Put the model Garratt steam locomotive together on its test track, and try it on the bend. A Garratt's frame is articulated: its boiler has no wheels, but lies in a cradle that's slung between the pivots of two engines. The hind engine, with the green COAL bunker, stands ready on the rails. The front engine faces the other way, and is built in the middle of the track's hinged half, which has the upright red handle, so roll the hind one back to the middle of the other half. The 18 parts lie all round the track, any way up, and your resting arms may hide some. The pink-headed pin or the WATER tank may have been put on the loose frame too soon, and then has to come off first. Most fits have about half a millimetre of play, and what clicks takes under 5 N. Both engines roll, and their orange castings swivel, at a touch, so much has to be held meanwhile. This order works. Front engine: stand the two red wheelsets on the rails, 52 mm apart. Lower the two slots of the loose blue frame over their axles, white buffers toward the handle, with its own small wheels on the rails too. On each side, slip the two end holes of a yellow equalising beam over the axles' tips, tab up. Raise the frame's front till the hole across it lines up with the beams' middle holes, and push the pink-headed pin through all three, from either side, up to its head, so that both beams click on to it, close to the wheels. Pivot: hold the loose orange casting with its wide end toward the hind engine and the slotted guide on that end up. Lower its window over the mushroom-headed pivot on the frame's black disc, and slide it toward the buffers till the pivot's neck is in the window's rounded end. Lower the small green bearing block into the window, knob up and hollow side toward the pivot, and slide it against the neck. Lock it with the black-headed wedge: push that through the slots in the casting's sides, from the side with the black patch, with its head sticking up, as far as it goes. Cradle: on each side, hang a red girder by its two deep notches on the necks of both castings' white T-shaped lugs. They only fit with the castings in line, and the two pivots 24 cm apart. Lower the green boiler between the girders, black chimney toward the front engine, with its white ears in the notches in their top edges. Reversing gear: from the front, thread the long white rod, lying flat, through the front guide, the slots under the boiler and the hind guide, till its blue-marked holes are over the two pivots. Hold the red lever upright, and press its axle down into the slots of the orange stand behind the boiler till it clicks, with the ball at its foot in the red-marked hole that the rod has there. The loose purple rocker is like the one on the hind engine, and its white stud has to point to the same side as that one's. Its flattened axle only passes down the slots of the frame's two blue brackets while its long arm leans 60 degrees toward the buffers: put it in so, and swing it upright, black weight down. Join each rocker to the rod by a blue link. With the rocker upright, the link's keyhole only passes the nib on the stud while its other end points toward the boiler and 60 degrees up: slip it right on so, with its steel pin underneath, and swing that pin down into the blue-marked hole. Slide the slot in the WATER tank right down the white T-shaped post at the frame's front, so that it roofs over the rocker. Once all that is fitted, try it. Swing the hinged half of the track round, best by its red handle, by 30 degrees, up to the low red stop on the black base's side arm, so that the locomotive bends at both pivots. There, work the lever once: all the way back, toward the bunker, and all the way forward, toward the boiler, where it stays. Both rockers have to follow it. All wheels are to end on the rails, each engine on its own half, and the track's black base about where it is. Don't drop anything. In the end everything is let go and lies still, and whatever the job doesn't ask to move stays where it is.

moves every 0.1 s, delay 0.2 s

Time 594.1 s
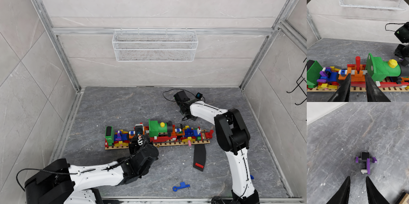C550 R563712408543576550576500435032 L486679349495522597600492506030

R502495503503501497500
R500496503
R499498503
R498499503
R498500502
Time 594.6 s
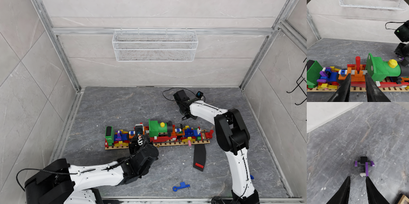C550 R565710409547572551575498434032 L486679349495522597600492506030

hold
hold
hold
hold
R501502502500500500491
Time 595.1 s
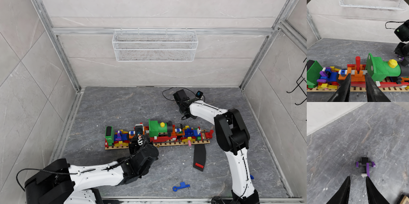C550 R565710410547572552575499434032 L486679349495522597600492506030

R502503504500500500491
R504509509500500499495
R507513511
R506512509
R509510508
R511506509
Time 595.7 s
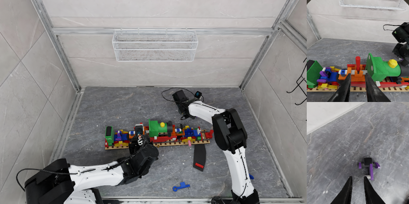C550 R564714412547572552575499434024 L486679349495522597600492506030

R510505510
R508503507
R507504506
R507504505
R508506506
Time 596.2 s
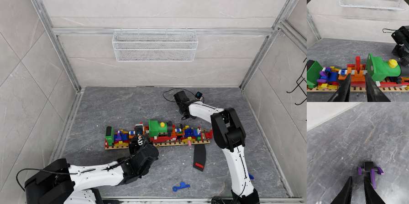C550 R566716414547571552575499434024 L486679349495522597600492506030

R508506505
R507505503
R506503502498500500500
R505502501
R504503501
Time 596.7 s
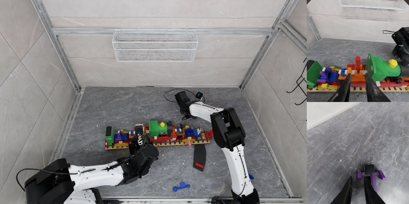C550 R568718415548571552575499433024 L486679349495522597600492506030

R505503499
R505503498
R505502498
R505502498
R505502498
R503502498
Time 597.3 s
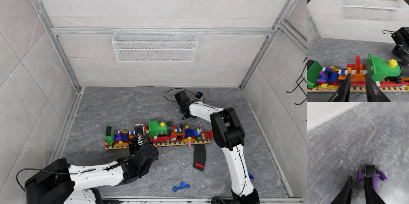C550 R568718416548571552574499433024 L486679349495522597600492506030

R500502498
R498501499
R498501499
R498501500
hold
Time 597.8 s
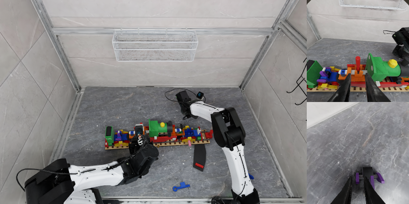C550 R569718415548571551574497433024 L486679349495522597600492506030

R498500500500500501476
R499499500500500501476
R499499500500500500492
R499499500501500500495
R499499500501500500495
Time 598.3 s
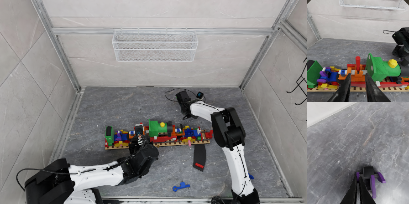C550 R569719415548572551575497434006 L486679349495522597600492506030

R499499500501500500495
R500497500 L505494502501501501500
R500495500 L510487504503501503500
R500491500 L518477508505501505500
R500487500 L524469512507501506500
R499482500500500501495 L528465513509501508500
R498478499501500502495 L529465514511500509500
R498475500502500503495 L527468513511499510500
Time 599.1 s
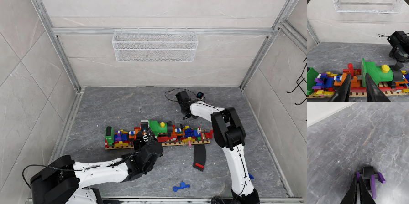C550 R569719415548572550575496434006 L493672353497518598600497504030

R498475500502501503495 L519475509509498508500
R496472501503501505495 L516477507508497506500
R495469501504501507495 L514480506507497505500
R495469501505502507495 L515482506507498505500
R495468501505502507495 L513485504506498505500
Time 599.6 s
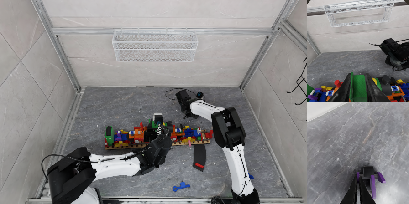C550 R568718414546575547575495434006 L503665358496508600600507504030

R496469502505502506495 L509487502505498504500
R496470503506502506495 L508488502504498502500
R496470503506501506495 L508490502504498502500
R496470503506501506495 L508491502504498502500
R496470503506502506495 L508493501504499502500
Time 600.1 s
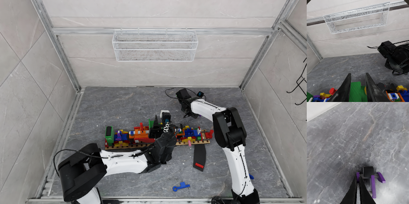C550 R567717413543578546575498434006 L507662361494503600599513506030

R496471502505502506495 L508492501503499502500
R497472502505502505495 L506492500503499501500
R498472503505502505495 L504493499
R498472504506501504495 L502495498
R499471505506501503495 L502497498
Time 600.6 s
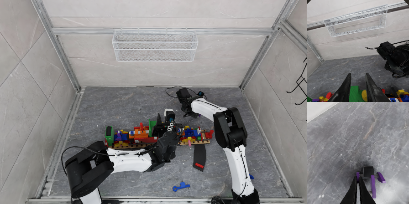C550 R566717412540580545575500433006 L510661362493500600599515507030

R499471505507501503495 L502497498
R500471505507501503495 L502498498
R500475505506501502495 L501498498
R501484503504501501495 L501498499
R501498501
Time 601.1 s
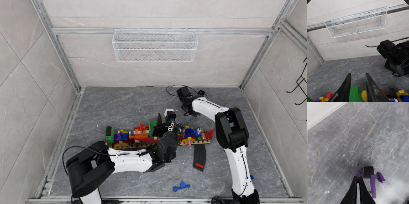C550 R565710413538579549574505433006 L510660361493499600599515507030

R502505500
R502506500
R501506500
R501505500
R501505500
R501505500
R501505500
R501505500
R501505500
R501505500
R501505500
R501504500
R501503500
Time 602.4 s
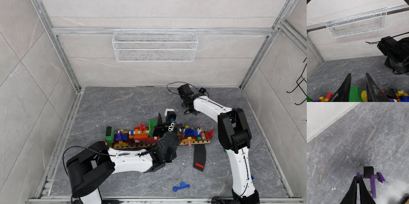C550 R565708413537578550574507433006 L510660361493498600599515508030

hold
hold
hold
hold
R498498498499500503495 L504502501501500501510
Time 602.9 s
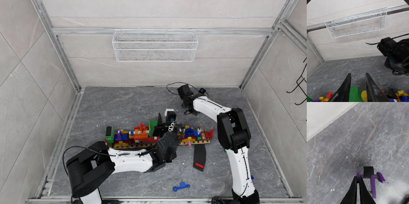C550 R565709414538578550574507433006 L510660361493498600599515508030

R495496497499501506495 L508503503502499502510
R489491494498501513495 L513504505503498504505
R482486491496501519495 L515502505504497504500
R475480488495501525495 L513499505505497503500
R471471486495502528495 L510497504505497502500
R468466484495502530495 L504495502504497501500
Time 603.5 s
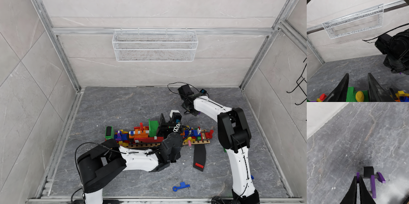C550 R563710412531583546571512430006 L516664363492496600597522509040

R467460483495502531495 L500493501503498500500
R466457483494503532495 L498493500
R466456482494503532495 L498494500
R466458480492503532495 L499495500
R466459477491503532495 L499496500
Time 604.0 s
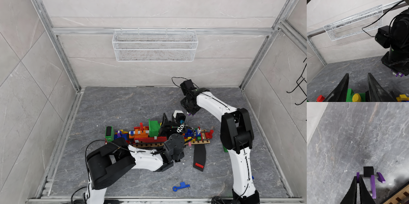C550 R554705409507592538560527424006 L517663364489493599597523512040

R466458478490502532495 L499497500
R466457477490502532495 L499498500
R467457478490502530495
R468458478490502528495
R468456477489501528495
